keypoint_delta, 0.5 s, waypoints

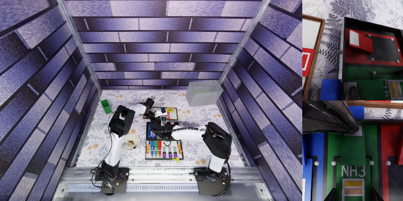R 90 844 397, 1 86 51, 100 -1 0, 43. L 84 843 484, 76 62 -20, -2 -28 -96, 0. Camera 886, 0 76 65, 100 0 0

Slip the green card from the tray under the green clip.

R500500500486501498510500500 L501505497495504500495504500
